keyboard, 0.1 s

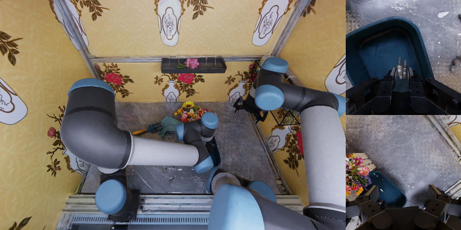R 350 562 446, 1 100 -1, 74 -1 -67, 85. L 153 785 388, 0 100 0, -96 0 28, 19. Camera 880, -1 77 64, 100 2 0

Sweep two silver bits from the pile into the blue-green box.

L> a1 x19
